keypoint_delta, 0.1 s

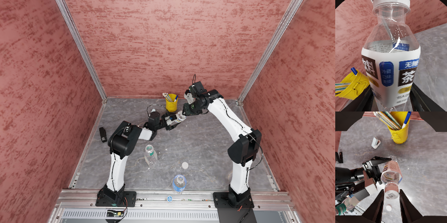R 121 654 532, -34 88 33, 92 25 30, 29. L 72 764 572, 85 18 50, 38 45 -81, 62. Camera 875, 1 77 64, 100 -2 0

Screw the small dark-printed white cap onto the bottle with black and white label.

R503498501525503520469496480 L500500499485480534516517468
